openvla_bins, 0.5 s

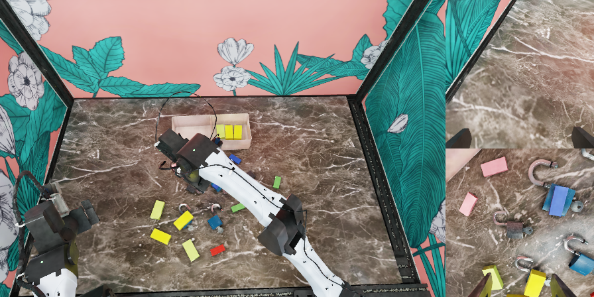R -79 90 861, -6 31 95, 83 54 -12, 53. L -420 173 799, -33 -25 91, 90 -37 22, 91. Camera 920, 0 -49 -87

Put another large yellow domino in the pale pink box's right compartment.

111 170 123 108 138 146 153 128 128 128 128 128 128 255
